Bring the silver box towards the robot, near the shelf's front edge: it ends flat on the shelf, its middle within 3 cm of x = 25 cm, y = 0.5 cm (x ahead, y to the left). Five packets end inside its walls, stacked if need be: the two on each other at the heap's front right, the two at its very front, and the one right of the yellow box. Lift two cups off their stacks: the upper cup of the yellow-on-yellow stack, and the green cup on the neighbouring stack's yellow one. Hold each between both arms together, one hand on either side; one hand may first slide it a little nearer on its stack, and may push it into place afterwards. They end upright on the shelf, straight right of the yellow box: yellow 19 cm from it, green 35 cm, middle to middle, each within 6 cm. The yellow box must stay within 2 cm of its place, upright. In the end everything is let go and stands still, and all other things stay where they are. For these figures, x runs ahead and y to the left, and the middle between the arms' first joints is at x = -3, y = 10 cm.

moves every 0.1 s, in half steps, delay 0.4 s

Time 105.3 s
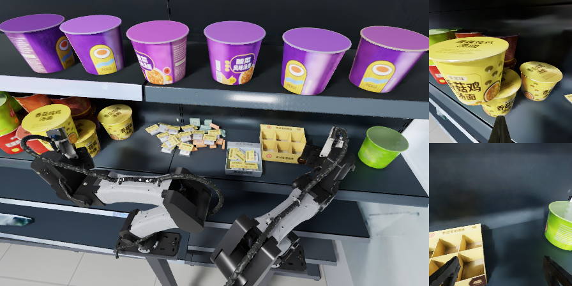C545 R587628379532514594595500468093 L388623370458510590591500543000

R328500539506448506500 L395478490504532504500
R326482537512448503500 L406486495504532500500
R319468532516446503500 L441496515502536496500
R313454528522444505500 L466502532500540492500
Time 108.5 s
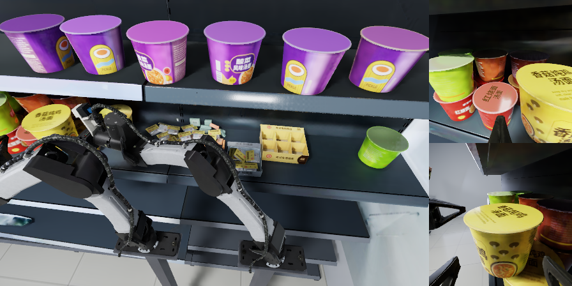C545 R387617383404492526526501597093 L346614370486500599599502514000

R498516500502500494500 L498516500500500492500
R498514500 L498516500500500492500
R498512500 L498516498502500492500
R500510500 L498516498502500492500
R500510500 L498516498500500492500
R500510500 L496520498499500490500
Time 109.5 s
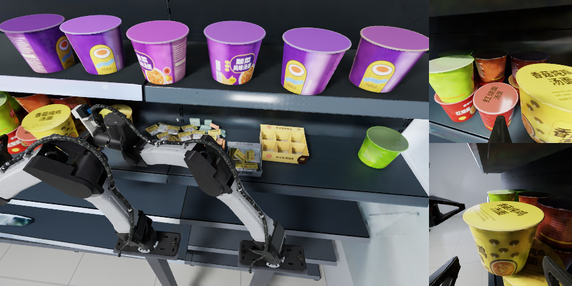C545 R387618383404494526526500596093 L346614370486500599599503514000

R500508500 L496514498500500492500
R500508500 L496514498500500492500
R500504500 L496514498500500492500
L496514498500500492500
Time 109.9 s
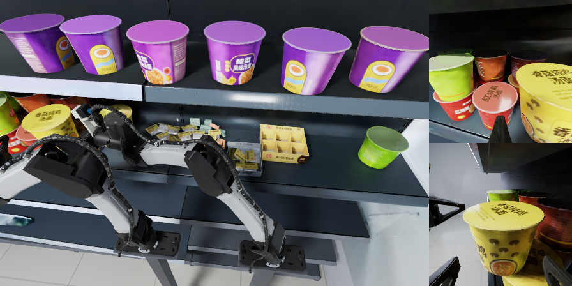C545 R387618383404494526526499596093 L346614370486500599599501514000

L496512498500500494500
L496512498500500494500
L496512498500500494500
R491504515498500498500 L497516520500510494500
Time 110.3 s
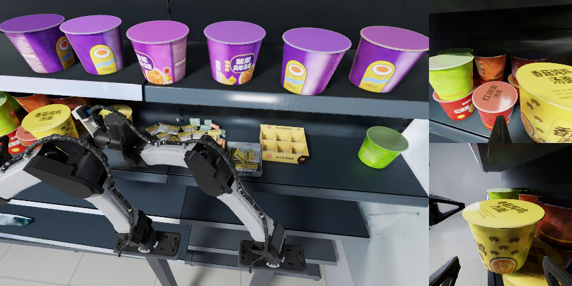C545 R387619383404495526526499596093 L346615370486500599599501514000

R484508531496500496500 L496518540500520492500
R474500531 L493518564500518492500
R469492526 L494518580500512492500
R468484510 L498516582500506492500
R468478502 L492512577500500492500
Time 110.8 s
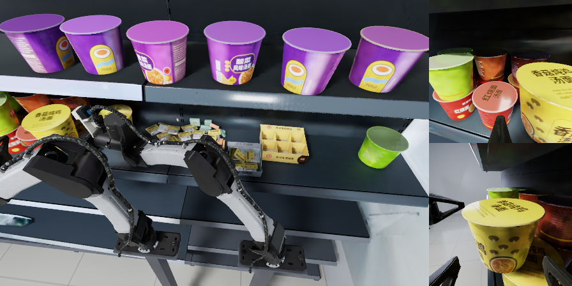C545 R387619384404496526527500596093 L346615370487500599599501513000

R474482499 L489510563500496492500
R480486497 L489512555500494492500
R484490495500498502500 L494512536500496492500
R488490493 L499512524500496494500
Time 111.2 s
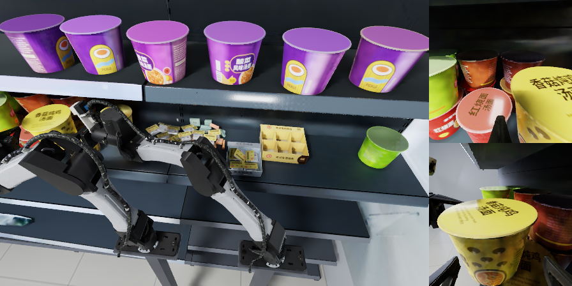C545 R383619389404497528528500596093 L347616383496501600600500504000

R489490491 L505510512500498494500
R491490490 L510510505500498494500
R491490480500496502500 L516510501500502494500
R488490473500492502500 L520506501500506494500
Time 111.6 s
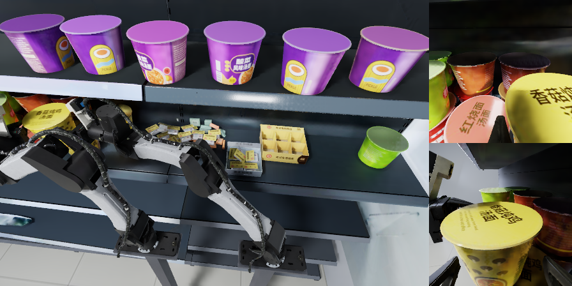C545 R381618390404497528528500596093 L348616390496501600600500504000

R484494463500490502500 L522498503500508496500
R482496457500488502500 L526494507500510498500
R484496463500490502500 L524494507500510498500
R487496473500492502500 L522494505500508498500
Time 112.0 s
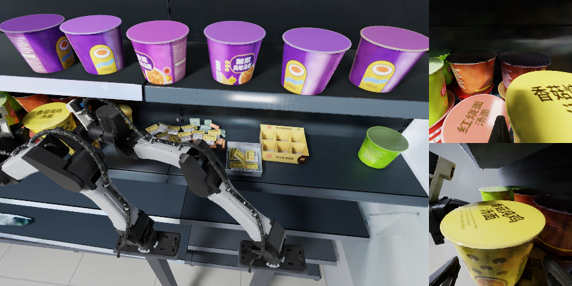C545 R380619390404498528528500596093 L348617391496501600600499504000

R491496478500494502500 L522494505500506498500
R491496478500494502500 L522494505500506498500
R491496478500492502500 L520494505500506498500
R491496478500494502500 L520494505500506498500
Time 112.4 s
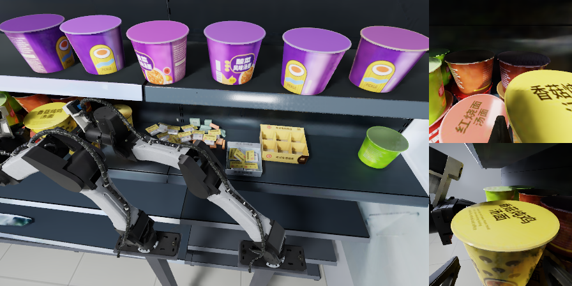C545 R379619387403498526526500597093 L349618391497501600600499503000

R491494478500494502500 L522494505500506498500
R491496478500492502500 L522494505500506498500
R491494478500494502500 L522494505500506498500
R491496478500492502500 L522494505500506498500
R491496478500494502500 L520494505500506498500
R491496478500492502500 L520496505500506498500
R489494475500492502500 L516498505500506498500
R489494475500492502500 L514502505500506496500
R488494473500492502500 L512502507500506496500
R488494473500492502500 L512502507500506496500
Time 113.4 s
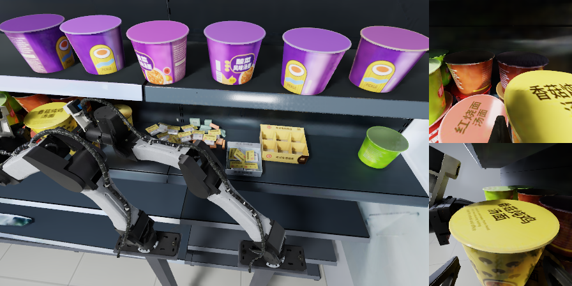C545 R380619388404498526526500596093 L350617391497501600600500503000

R488494473500492502500 L512502505500506496500
R488494473500492502500 L512502505500506496500
R488494473500492502500 L512502505500506498500
R489494475500492502500 L512502505500506498500
R489494475500492502500 L512502505500506498500
R489494477500492502500 L512502505500506498500
R489494475500492502500 L512502505500506498500
R489494477500492502500 L512502505500506498500
R489494475500492502500 L512502505500506498500
R489494475500492502500 L510500505500506500500
R489494475500492502500 L510500505
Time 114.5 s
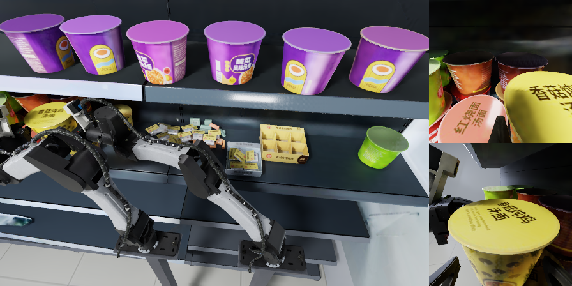C545 R380619388404498526526500596093 L350617391497501600600499503000

R489494477500492502500 L510500505
R493464474503492512500 L511478509502504502514
R499436476507490520500 L509456514504504506507
R513420487507490526500 L517448521506504508509
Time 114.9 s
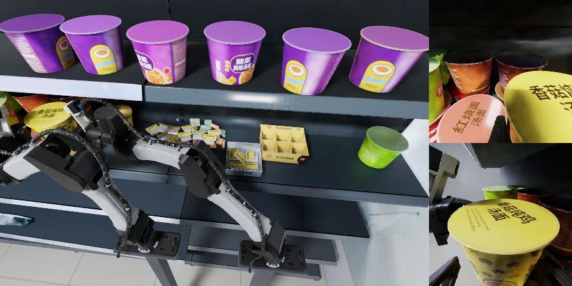C545 R380619388404498526526500596093 L350617391497501600600498503000

R526402495510488532500 L524440531509506510500
R555406523514498537500 L549446557513510513510
R580414544516504539500 L571456584515514513506
R615422550516512535500 L605474598515518509506
R639404547518514533500 L628486599512520505500
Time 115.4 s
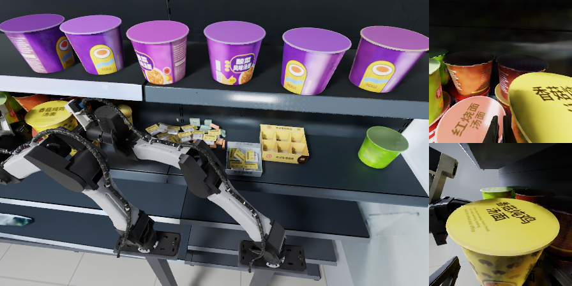C545 R380618390404497528528501596093 L350615392496500600600496504009

R645400506517506527500 L629498559508512506500
R637398471519494525500 L621506521504506508500
R637404446519488523500 L618518494500498506500
R641410440519486523500 L620528490498496504500
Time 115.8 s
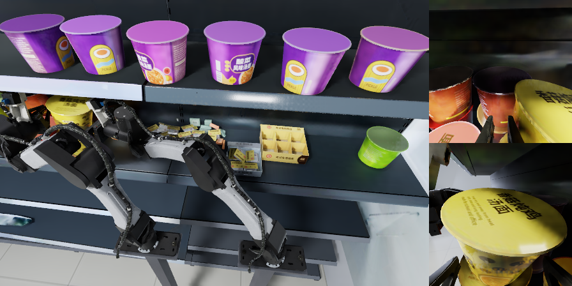C545 R392622401407491535535502594093 L363611405505494600600500495018

R655422448519488519500 L634544495494496498500
R663430449519488517500 L638558499492494494500
R668432451519488515500 L640558498490494495500
R668432451519488513500 L638552499488494495500
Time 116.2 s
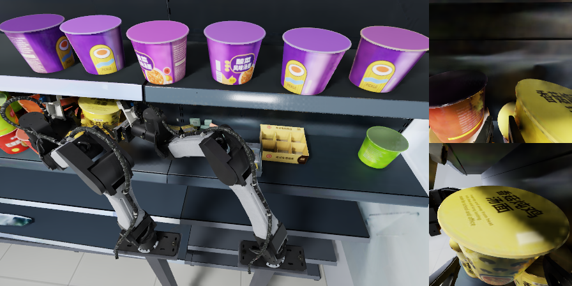C545 R414624404409493540540503591093 L386613409511493599599501489019

R662440455513494509500 L634534505488496497500
R656452461506498504500 L633526511488498499500
R652456466506508500500 L633510523490506501500
R653464470506514496500 L636502531492512502500
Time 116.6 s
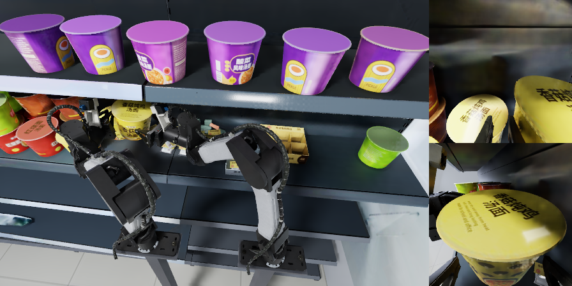C545 R442627402410496543543504590093 L413619407513494599599500487019

R653474470506520494500 L643508542490518505500
R651478472506524492500 L651506552490524505500
R649478470506526492500 L659492551496526506500
R644480468504526492500 L663482549500528506500
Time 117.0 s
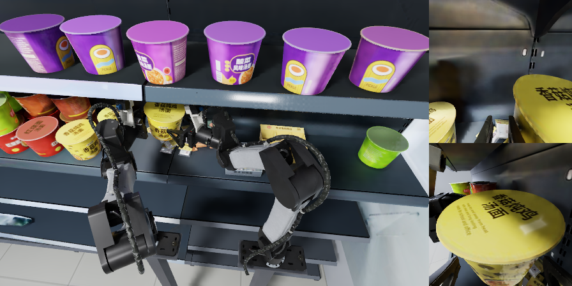C545 R470625400413498550550505587093 L442618408522494597597500478019

R638484462502522492500 L666480539502528506500
R630486457502518494500 L670474531504528504500
R626486453502512494500 L670476525506526504500
R621486449504508494500 L673484519504524504500
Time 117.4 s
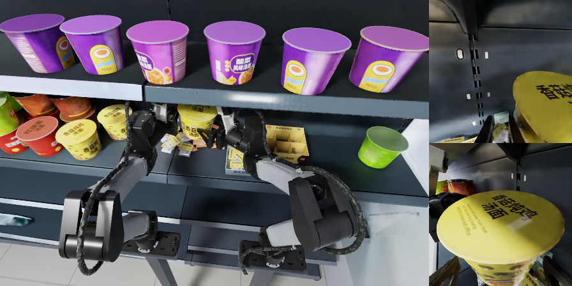C545 R498623398425503567567505574093 L471619413542499591591499458019

R620480453506504494500 L671496513498520508500
R618472458508502494500 L671506509497518510500
R620472459508500494500 L675512505495518512500
R624470459508502492500 L678522502493520512500
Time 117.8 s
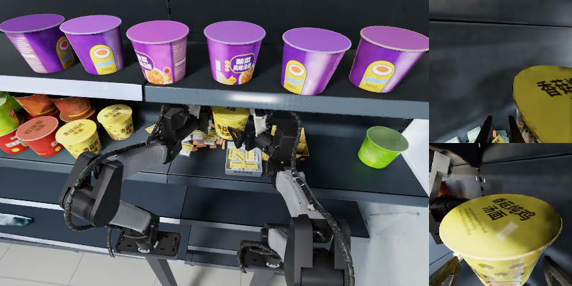C545 R524621395441505581581503559093 L501619415560502580580499440019

R628472459510504491500 L684526498491522515500
R628476461509508489500 L686530494491522515500
R626480463507508490500 L686532490491524517500
R626480465505510490500 L686534486493526516500
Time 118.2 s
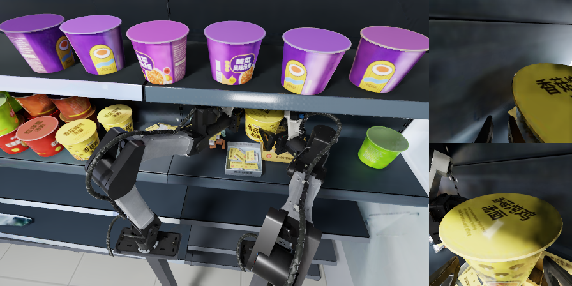C545 R551621392453506588588505547093 L530619414571506570571499429019

R620482467503512490500 L681538478493530516500
R613488470503514490500 L675544472491532517500
R603502474499516490500 L661554471491532519500
R597510479497518490500 L649562470491532519500
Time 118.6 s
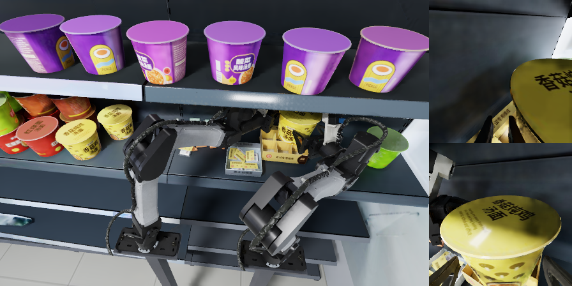C545 R578620388466507594594505534093 L560620412580512559560499420019

R585518481495518490500 L633568469493528518500
R579526484493518490500 L620572467495526518500
R557532485494514492500 L596576469495522516500
R541536488496508492500 L578578470497520514500
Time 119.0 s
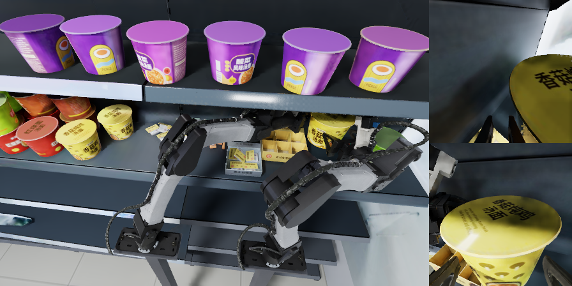C545 R601621384479509597598503521093 L586622411586517548549498413019

R519538489496504494500 L557574471499516512500
R507538490498502496500 L547566471500514508500
R497526490 L537552474500512506500
R491516490500500500500 L533538474502512504500
